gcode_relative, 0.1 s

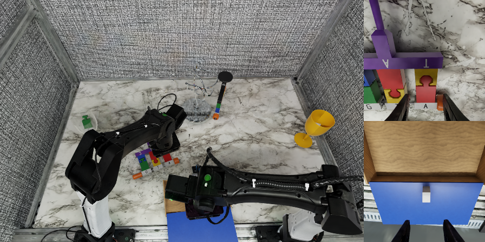R 67 -13 117, 0 1 -100, 9 -100 -1, 42. L 306 106 51, 10 2 -99, 36 -93 2, 42. Camera -92 49 844, 57 -1 -82, -2 -100 0

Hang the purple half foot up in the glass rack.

T1 G91 G1 X0.0 Y0.0 Z0.0 A0.0 B0.0 C0.0 S42.5
T2 G91 G1 X1.7 Y0.6 Z-3.7 A0.0 B-0.3 C0.1 S42.7
